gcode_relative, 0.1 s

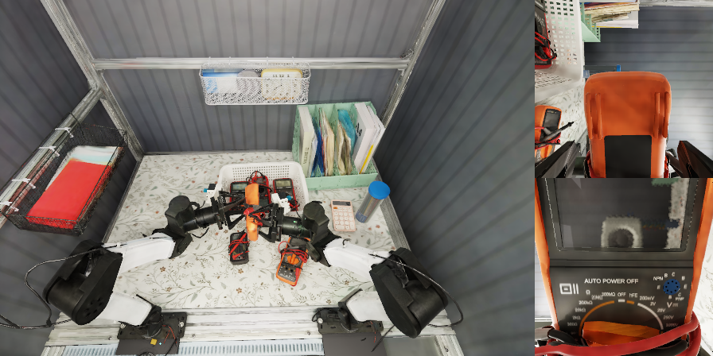R 240 -16 223, 20 98 -2, -3 -1 -100, 74. L 295 24 221, 31 -95 -1, 1 0 100, 85. Camera -119 -49 873, 63 -1 -78, -3 -100 0

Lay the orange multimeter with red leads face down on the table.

T1 G91 G1 X-0.7 Y0.0 Z0.3 A0.1 B-0.1 C0.5 S33.5
T2 G91 G1 X-1.8 Y-3.2 Z0.1 A0.0 B0.0 C0.0 S86.4
